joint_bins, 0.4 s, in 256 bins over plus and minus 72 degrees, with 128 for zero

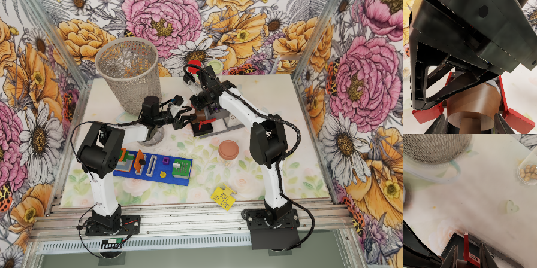R joints 29 122 108 -40 -9 -13, 474 -20 153, 45 41 -79, 69 -73 1, 25. L joints -22 116 63 33 47 15, 420 -1 137, 32 -92 -23, -94 -33 -1, 51. Camera -155 -19 937, 51 -2 -86, -4 -100 0

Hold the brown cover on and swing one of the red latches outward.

128 128 128 129 128 128 61 128 128 128 128 128 128 133
